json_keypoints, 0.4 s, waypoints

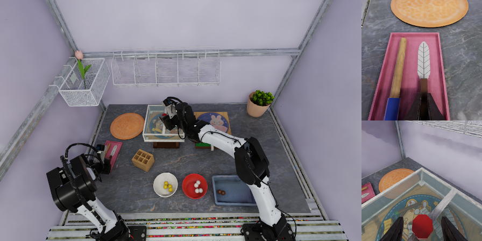R 496 130 203, 67 63 -38, 69 -73 1, 50. L 348 442 19, 77 -13 -63, -16 -99 2, 9. Camera -113 52 887, 64 0 -77, -2 -100 -1
{"right": {"points": [415.0, 53.9, 248.3, 471.8, 155.5, 202.6, 520.1, 104.3, 203.0]}, "left": {"points": [255.6, 458.4, 94.1, 345.5, 428.0, 19.2, 350.1, 456.5, 18.7]}}

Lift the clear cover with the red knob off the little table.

{"right": {"points": [416.5, 56.7, 240.7, 473.7, 157.8, 194.6, 521.4, 107.0, 195.0]}, "left": {"points": [254.8, 458.7, 93.5, 346.1, 432.7, 19.4, 349.3, 452.5, 19.1]}}
